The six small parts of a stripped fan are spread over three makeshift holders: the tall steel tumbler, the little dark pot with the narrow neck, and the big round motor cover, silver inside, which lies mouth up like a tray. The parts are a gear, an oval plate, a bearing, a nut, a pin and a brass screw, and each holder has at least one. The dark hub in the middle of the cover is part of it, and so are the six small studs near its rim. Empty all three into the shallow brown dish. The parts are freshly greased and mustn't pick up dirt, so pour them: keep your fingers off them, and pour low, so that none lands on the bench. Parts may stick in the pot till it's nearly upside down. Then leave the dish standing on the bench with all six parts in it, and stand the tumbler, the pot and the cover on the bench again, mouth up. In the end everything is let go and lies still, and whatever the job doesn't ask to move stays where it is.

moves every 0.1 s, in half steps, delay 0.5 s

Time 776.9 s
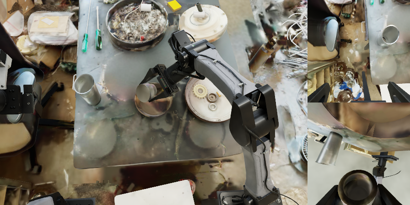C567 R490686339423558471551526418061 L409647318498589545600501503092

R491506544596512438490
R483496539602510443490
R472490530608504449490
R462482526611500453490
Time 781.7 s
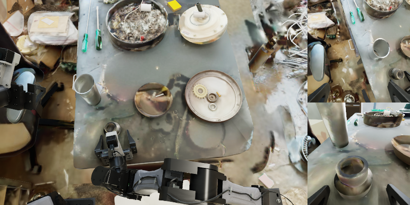C567 R463714311481525595598498520091 L410658332526574562595490472092

R665432525463508486500 L548570501558556476500
R667442523463506484500 L542558499548546477500
R667450517461502481500 L536532494537534482500
R665450515461500481500 L532516494529526486500
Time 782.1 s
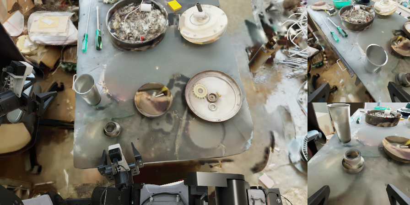C567 R470702299478533592597497524091 L414673340556551566579491439092

R664452513459496481500 L525500492521518489500
R662456509459494479500 L521494491515514489500
R660460504459490479500 L517494491509510489500
R654462498457486481500 L515494491507508488500
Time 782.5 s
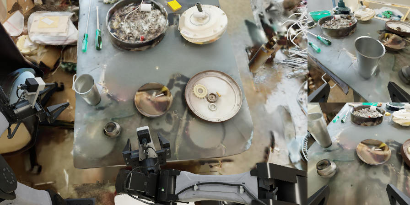C567 R496686305484548586598499519091 L420691341577530557561496421092

R646460498459484483500 L515498491505508490500
R637450495461480489500 L515498491503508490500
R627440494462480494500 L512498493501506490500
R621436492464480498500 L511498493501504492500
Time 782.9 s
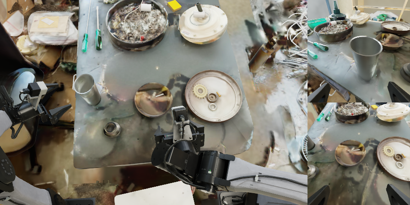C567 R516675310487558580599501516091 L421691341579526556557502418092

R615438487464480498500 L506498494
R611442483464480500500
R609444487464486500500
R607444493466490504500
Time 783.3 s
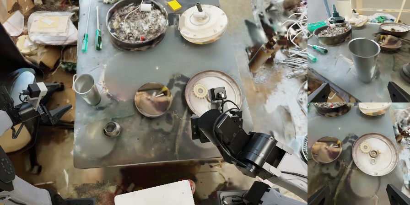C567 R545666317493572569599498512091 L422691340581522554555502417092

R588448496470492506500
R570450497476494506500
R533464490481490509500
R511472485487490509500
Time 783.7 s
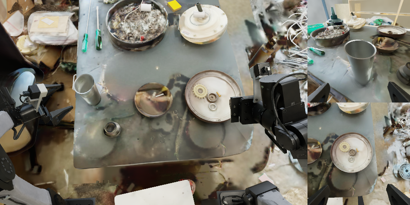C567 R566656321499580561600496506091 L423690339582520553554501416092

R494482476491492509500
R486486475495494510500
R482488475497494510500
R481488479499494510500
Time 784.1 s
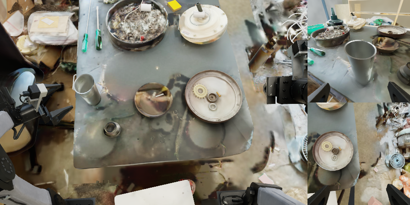C567 R587647328504587549600494501091 L423690339582520553554502416092

R483486481499496510500
R483486481501496510500
R485486483501498510500
R491492487501498508500
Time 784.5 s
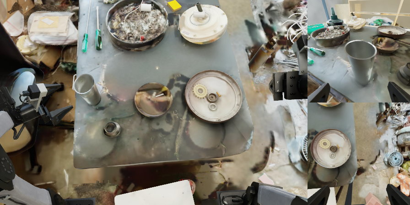C567 R588646327504589546600494503091 L423690339582520553554501416092

R495492490
R496492494
R498492496
R500494498
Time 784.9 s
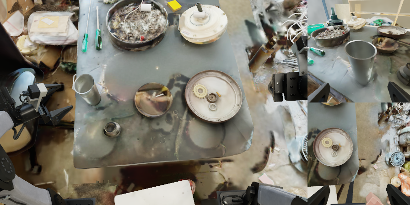C567 R587646326501589545600497504091 L423690339582520553554501416092

R502496500
hold
hold
hold
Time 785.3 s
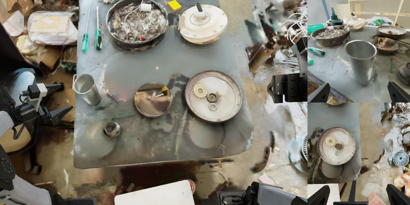C567 R586645325498589545600500505091 L423690339582520553554501416092

L497498516502498504500
L496496530506494506500
L513502539506494504500
L529510540506494504500
L546518539504496502500
L549520543502496500500
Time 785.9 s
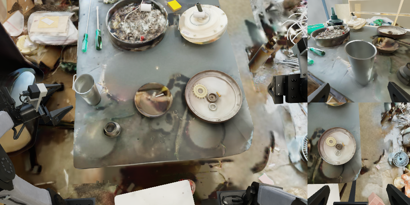C567 R586645324498589546600500505091 L423690340582520553554501416092

L549524543
L547524543500494500500
L538516539
L528508534504494502500
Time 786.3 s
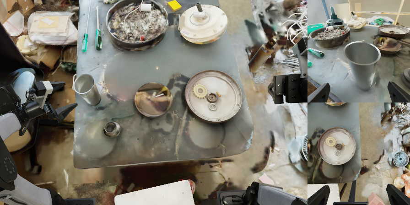C567 R586645324498589546600500505091 L429692343582521553554502416092

L514504527504494502500
L505502520504494502500
L499502516504494502500
L495500514504496502500
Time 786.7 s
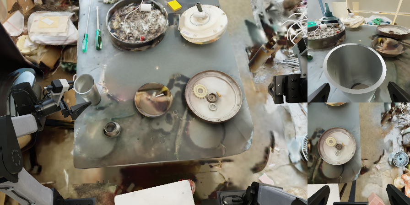C567 R586645324498589546600500505091 L438697346584521551552499415092

L495502512504496502460
L495502512502496502460
L495502512502496502460
L495502510502496502460
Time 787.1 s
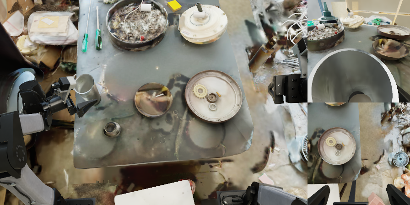C567 R586645324498589546600500505091 L442698349584521551552499415092

L495502510504496502460
L495502510504498504460
L498498504498498502490
L498496500494498502490
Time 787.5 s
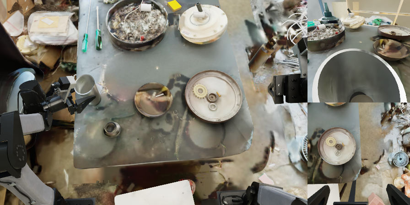C567 R586645324498589546600500505091 L442698349583521551552499415063

L498474502496498502490
L498452502500498502490
L498442502
L498434502508500503490
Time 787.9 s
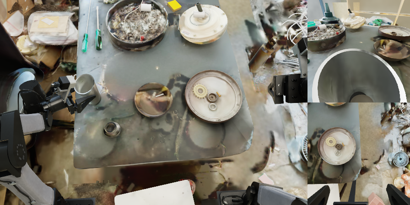C567 R586645324498589546600500505091 L442698350583520552553499415063

L500436502512504503490
L502442500512506501490
L502450498512506501490
L502452498514506501490
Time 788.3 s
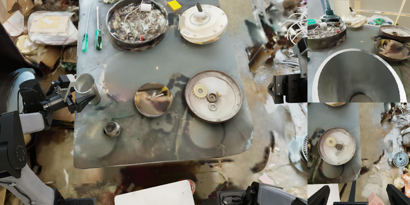C567 R586645325498589546600500505091 L441697350582523553555496417063

L502450498514506501490
L502450498516506501490
L502452498514506501490
L504466498510506501490
